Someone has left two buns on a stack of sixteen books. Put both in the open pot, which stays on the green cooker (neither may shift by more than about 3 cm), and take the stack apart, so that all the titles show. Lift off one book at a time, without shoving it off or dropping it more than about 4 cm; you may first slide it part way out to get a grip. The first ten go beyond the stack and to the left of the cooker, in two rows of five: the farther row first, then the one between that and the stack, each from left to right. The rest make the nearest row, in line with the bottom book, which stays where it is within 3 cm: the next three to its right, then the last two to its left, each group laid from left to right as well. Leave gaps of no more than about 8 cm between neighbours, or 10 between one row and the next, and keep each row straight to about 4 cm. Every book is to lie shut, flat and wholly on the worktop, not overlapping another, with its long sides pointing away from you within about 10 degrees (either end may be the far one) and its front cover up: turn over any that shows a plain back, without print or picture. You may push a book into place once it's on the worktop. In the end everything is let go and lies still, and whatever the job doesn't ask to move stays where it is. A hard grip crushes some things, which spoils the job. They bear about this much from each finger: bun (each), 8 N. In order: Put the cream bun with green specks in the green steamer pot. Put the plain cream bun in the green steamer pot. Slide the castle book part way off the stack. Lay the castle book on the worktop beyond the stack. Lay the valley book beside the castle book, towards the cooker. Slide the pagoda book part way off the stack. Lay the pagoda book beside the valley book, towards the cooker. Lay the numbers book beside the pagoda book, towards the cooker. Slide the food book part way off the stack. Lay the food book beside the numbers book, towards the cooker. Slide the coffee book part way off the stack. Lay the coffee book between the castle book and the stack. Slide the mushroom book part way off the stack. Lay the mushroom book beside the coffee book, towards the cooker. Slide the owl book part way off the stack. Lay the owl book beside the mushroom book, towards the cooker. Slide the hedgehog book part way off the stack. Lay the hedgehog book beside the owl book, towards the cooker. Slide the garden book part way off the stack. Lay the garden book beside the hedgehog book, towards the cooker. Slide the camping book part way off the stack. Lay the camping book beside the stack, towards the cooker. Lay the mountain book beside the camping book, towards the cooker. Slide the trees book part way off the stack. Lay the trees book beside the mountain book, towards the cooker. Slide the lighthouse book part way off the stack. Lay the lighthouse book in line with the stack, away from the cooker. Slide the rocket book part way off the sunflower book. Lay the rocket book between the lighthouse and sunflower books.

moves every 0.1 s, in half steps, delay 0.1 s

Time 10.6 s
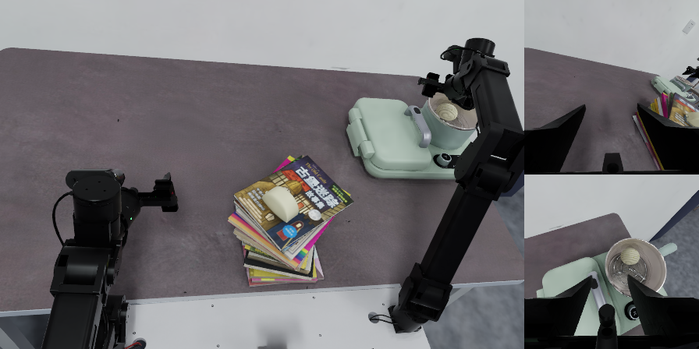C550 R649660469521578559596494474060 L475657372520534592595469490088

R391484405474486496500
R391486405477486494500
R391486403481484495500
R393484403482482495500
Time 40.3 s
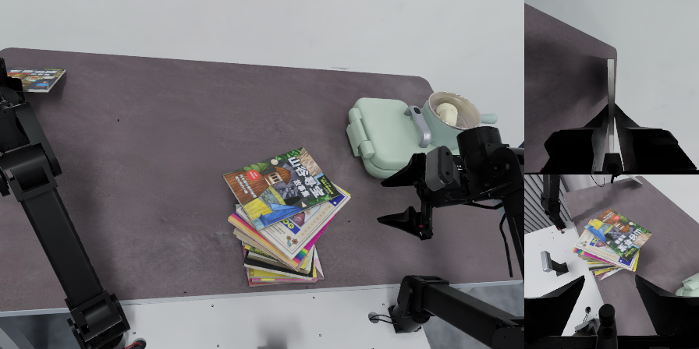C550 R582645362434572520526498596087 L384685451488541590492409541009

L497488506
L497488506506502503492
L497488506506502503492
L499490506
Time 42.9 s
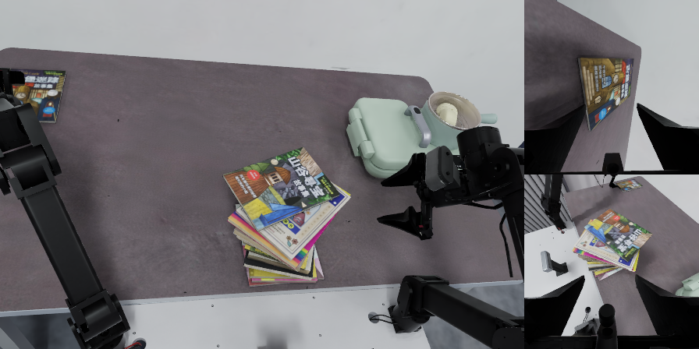C550 R582645362434572520526498596087 L384697449490561579490421560087

L555484454493516493500
L608492441492532485500
L639496438495542481500
L643496438499542482500
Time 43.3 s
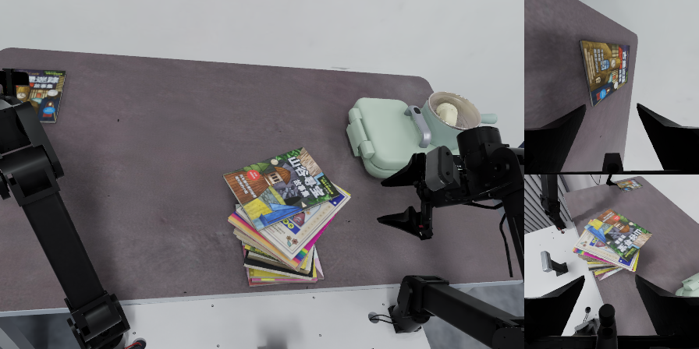C550 R582645362434572520526498596087 L395689440502559581495419559087

L641494436502542484500
L637492435504540484500
L635488437506540485460
L635488437508540487460
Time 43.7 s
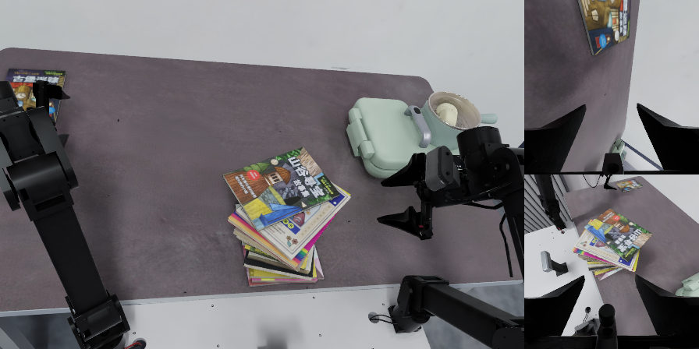C550 R582645362434572520526498596087 L418685431526554580501417556087

L635488433510540487472
L633486433510540485490
L632484431512540486500
L632484429512540488500
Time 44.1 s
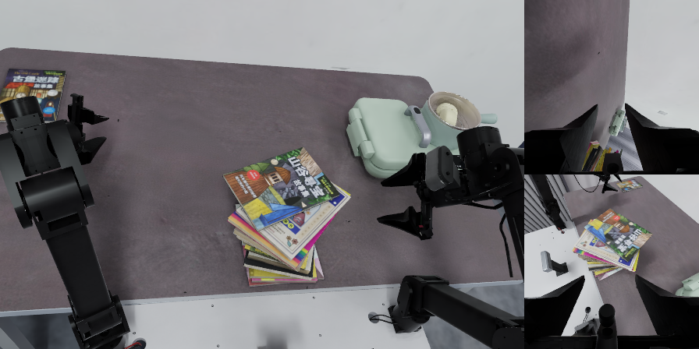C550 R582645362434572520526498596087 L446679419553541574508411544046

L630484426514542488500
L628484426514542488500
L625484421514542488500
L623482419514544488500
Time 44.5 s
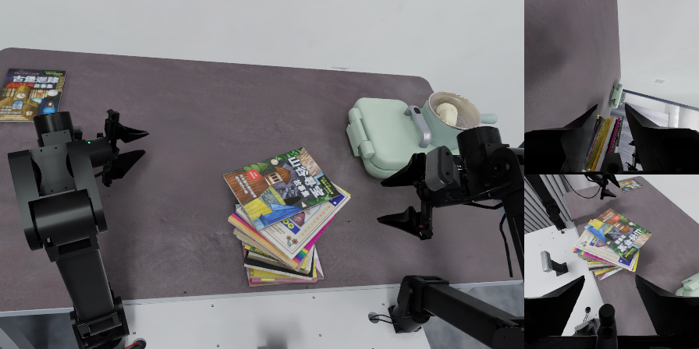C550 R582645362434572520526498596087 L470674407574529561512405530045

L622482417514546488500
L620484415512546490500
L616482412513548492500
L613482410513548492500
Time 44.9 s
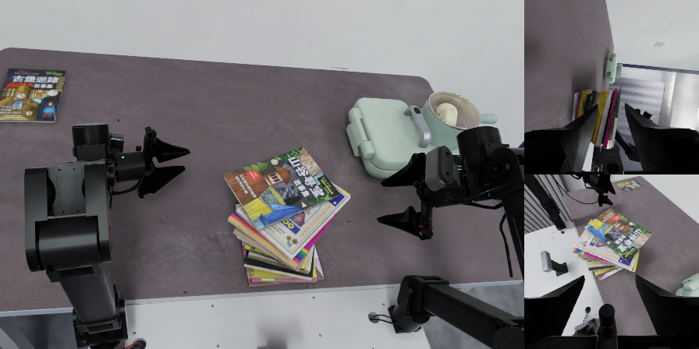C550 R582645362434572520526498596087 L494668393591517539512402514045

L595486421509542493500
L574490434505534495500
L540500459498518498500
L513508478494506499500
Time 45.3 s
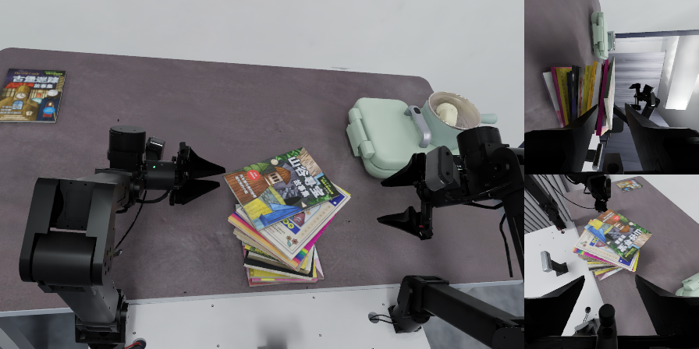C550 R582645362434572520526498596087 L511664380598510516510401500045

L501512490492498501500
L501512490492498501500
L501512492492500501500
L501514492490500502500
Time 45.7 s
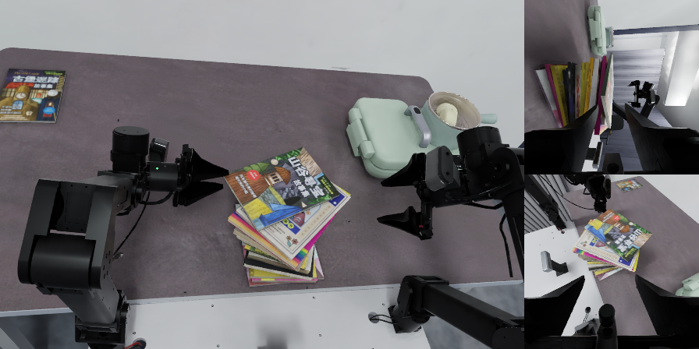C550 R582645362434572520526498596087 L511663379598510514510400499045

L501512494494500501500
L500506498
hold
hold
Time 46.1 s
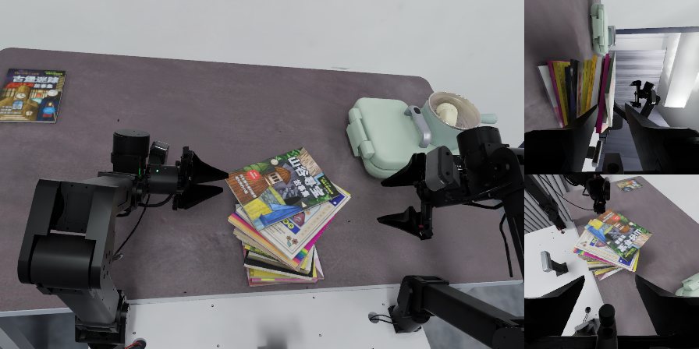C550 R582645362434572520526498596087 L512665378598510514510401502045

hold
L522502501
L544502504
L555498510
L555494512
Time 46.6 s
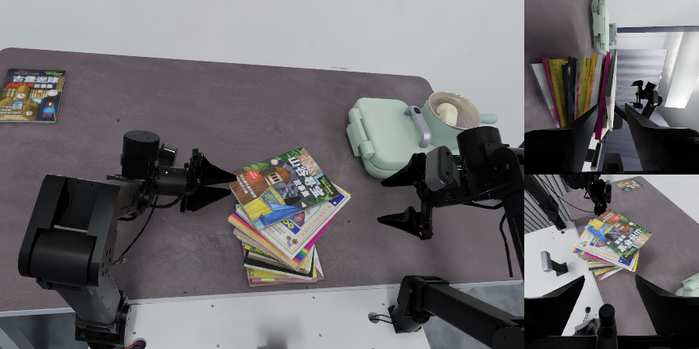C550 R582645362434572520526498596087 L517666378599511513511401503045

L531496509501496494460
L507500507502496488460
L495500503502498484469
L496496501505498482489
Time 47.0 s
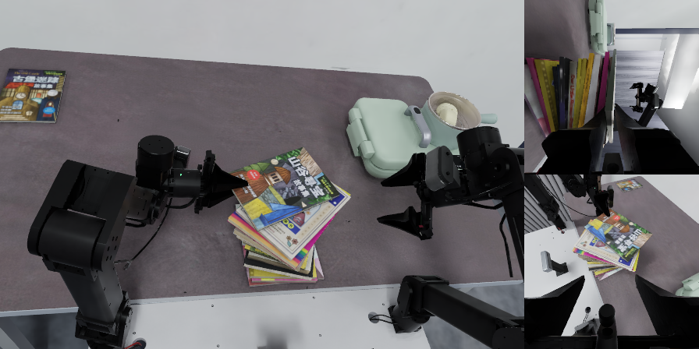C550 R582645362434572520526498596087 L522666380599507514507400502011

R506506499 L482468499502498488491
R512514500500500502500 L466438497499500494491
R508510499 L432456538494484499492
R502504498 L407490579491468503492
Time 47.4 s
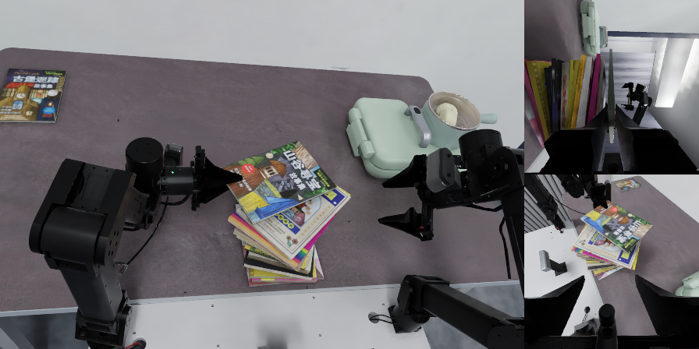C550 R583646362433572520527498596087 L519662380599501516500400502009

L389514605487456504492
L389514607490456502492
L388514603490460502492
L386514600491462505492
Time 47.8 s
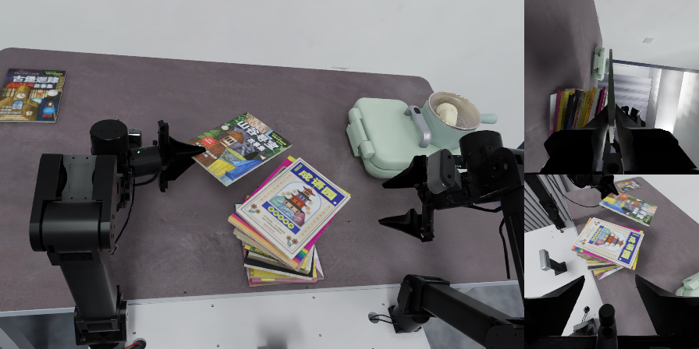C550 R583647362433571520526498596087 L497664399590505543499401514009

L383518596491462505492
L383522594491462507492
L383522594491464507492
L381520592491464509492
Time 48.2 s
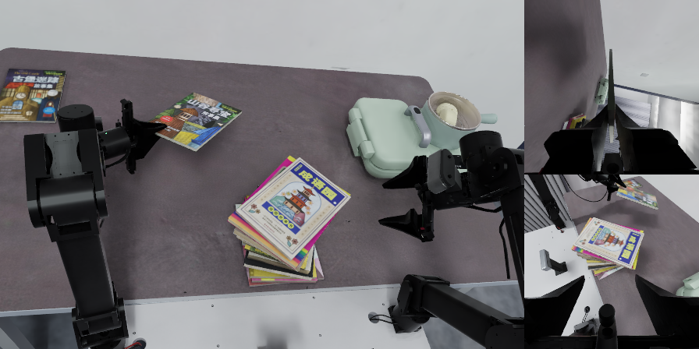C550 R583647362433571520526498596087 L474669418576513564497403524009

L380522589491466509492
L378522587490466511492
L376524585492466511492
L376522585492466513492
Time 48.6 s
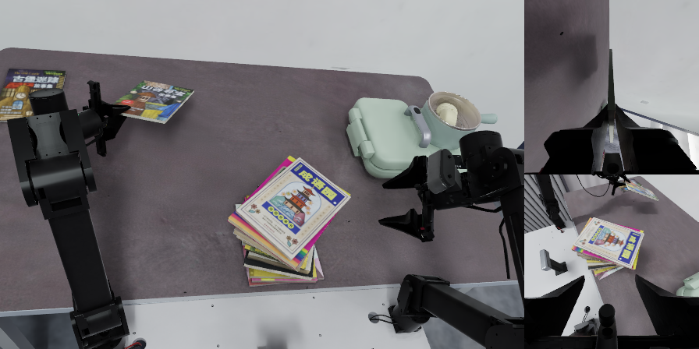C550 R583647362433571520526498596087 L453675433560522577495405532009

L374522584494464513492
L373520582494464515492
L389516568496468514492
L409510555496474512492
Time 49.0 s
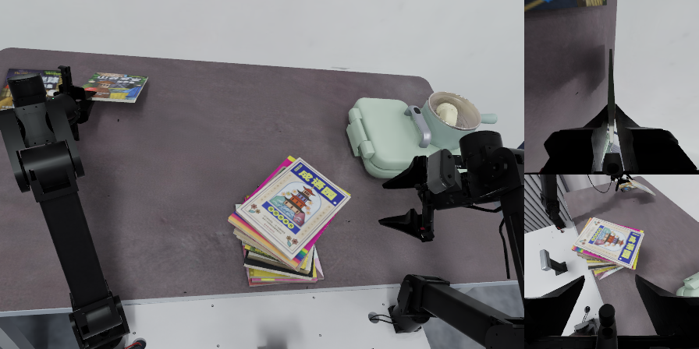C550 R583647362433571520526498596087 L429682449538533587493408538009

L451498533501488506492
L482490515504496503492
L497484508506502501492
L499482508508502503492
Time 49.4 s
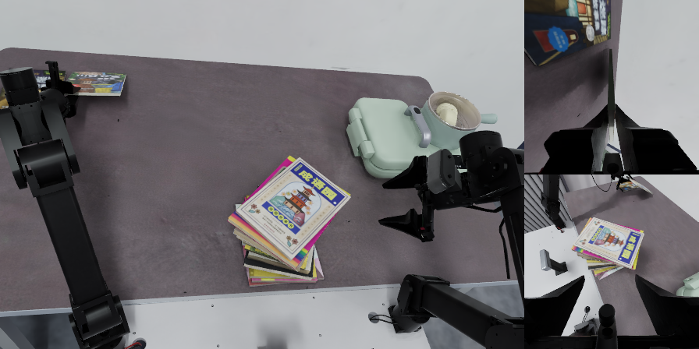C550 R583647362433571520526498596087 L418686455525539589492410542009

L499482508508502503492
L497482508508502503492
L499484506508502503492
L499488504
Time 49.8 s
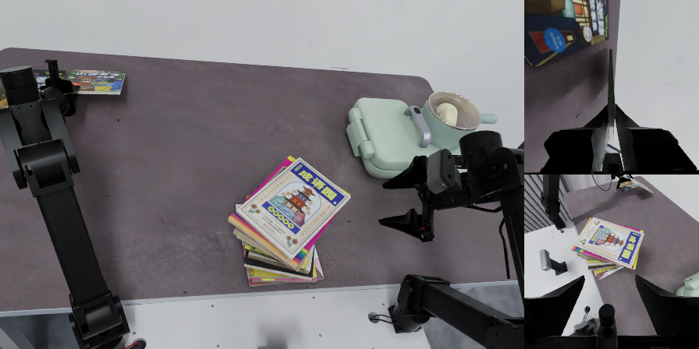C550 R583647362433571520526498596087 L417684456525538589493409540009

L502494502
hold
hold
hold
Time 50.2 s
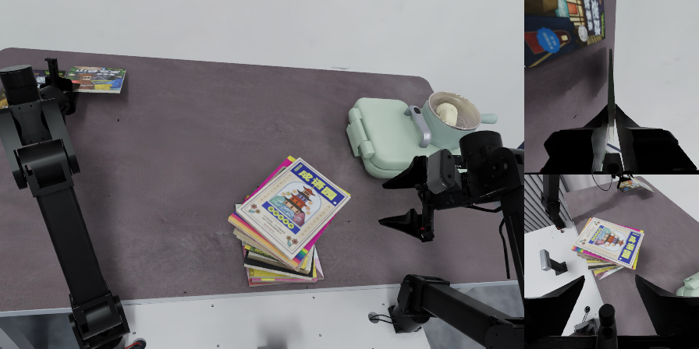C550 R583647362433571520526498596087 L417683456525536590494408539009

L499514504
L499528508
L499538510
L499538510
R481516493505512509500 L499530508490500499540
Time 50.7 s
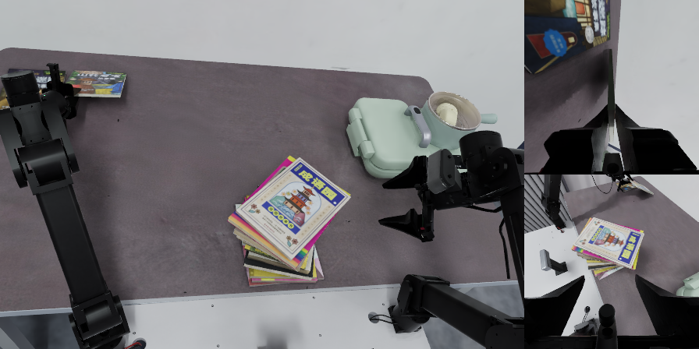C550 R583647362433571520526498596087 L417689457526536590494408539009

R461532488511526518500 L499526506482500497540
R464528497511530518500 L502536500472498496540
R476516511508532515500 L505550495466498495540
R480514511506528513500 L503554494464498495536
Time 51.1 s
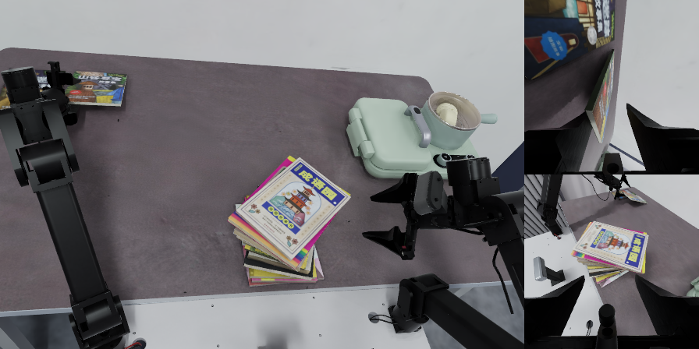C550 R577653358429564529535496594087 L417691460527542587493411545058

R480512509508528513500 L501552492466498495522
R480512511510528516500 L504544474466496497507
R480508513510530518500 L506536458468496497500
R480506513510530518500 L505524450476498498500
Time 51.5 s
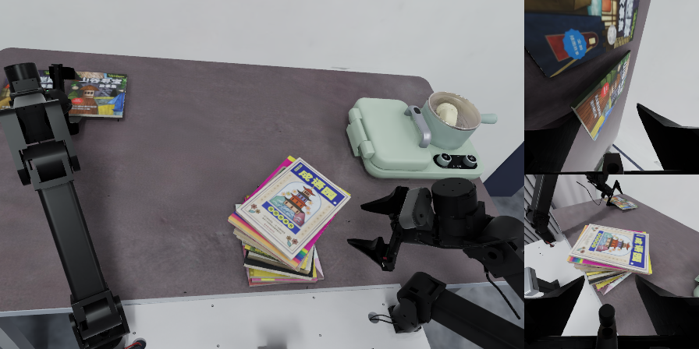C550 R573658356429560537543496590087 L417696459528553580491419557087

R480506513510530518500 L506514446486498500500
R480504513509530520500 L503500450492498499500
R480504511509530520500 L502484458494498499500
R480502509509530522500 L545476444503510492500
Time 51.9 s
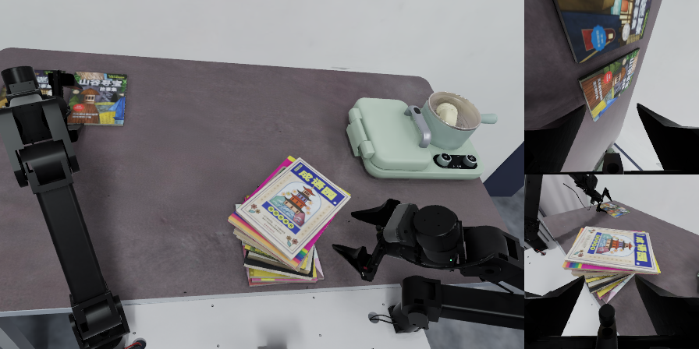C550 R568663355430553548554495584087 L419695451529558576491423563087

R480504509507530521500 L590482422510522485500
R486508514506522517500 L616486414515530482500
R489510519502516512500 L618480416519530483500
R487502520501508508500 L614476416520530485460
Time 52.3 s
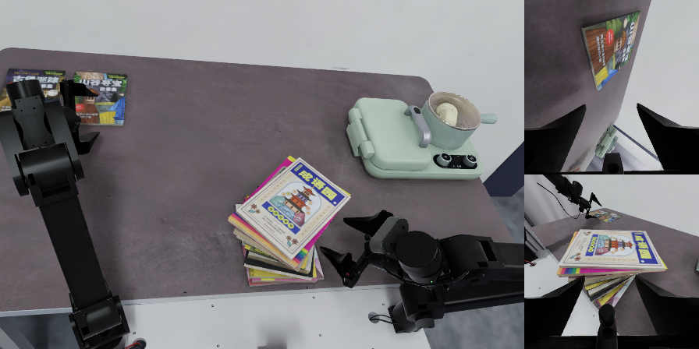C550 R564667355433546558563496577087 L435688438544547576492417555087

R483490522501506508500 L610476413522528487460
R472486522503506507500 L609476409522528489472
R466486525503508505500 L607474407522528489490
R470488526503512505500 L603472404520528489500
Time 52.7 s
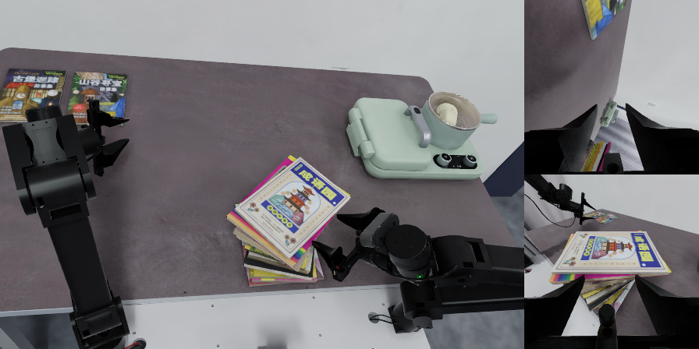C550 R562668358434546559566498575087 L454682424560531573495410543048

R478490525503514505500 L602474402520528491500
R480492523503514505500 L600476402519528493500
R482494524506516503500 L598478399519530493500
R482496524504516503500 L598478399519530495500
